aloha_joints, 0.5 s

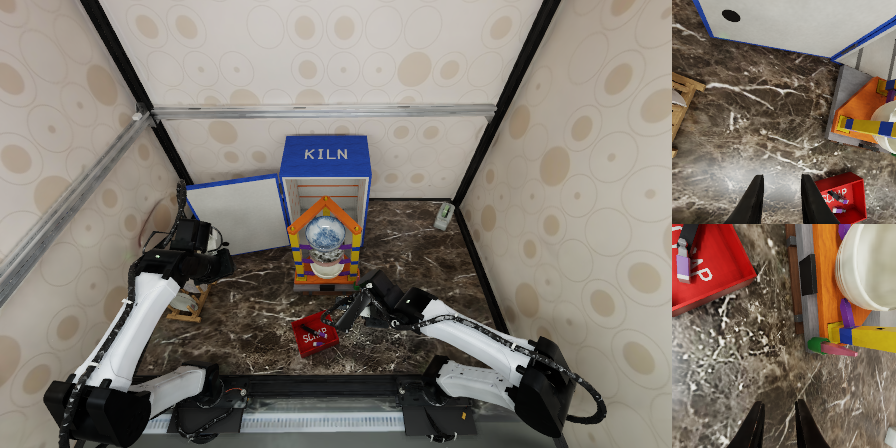R joints 47 62 41 -39 9 -43, 201 -124 126, 44 28 -85, 90 -11 43, 21. L joints -8 65 65 -61 4 -25, 269 262 224, 48 -13 -87, 23 -93 27, 27. Camera -145 -36 907, 64 0 -77, -1 -100 0
[-0.138, 1.131, 1.141, -1.065, 0.063, -0.445, 0.29, 0.823, 1.080, 0.721, -0.673, 0.162, -0.757, 0.22]

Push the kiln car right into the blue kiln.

[0.193, 1.294, 1.270, -1.081, 0.397, -0.223, 0.30, 0.985, 1.313, 0.798, -0.502, 0.420, -0.746, 0.22]
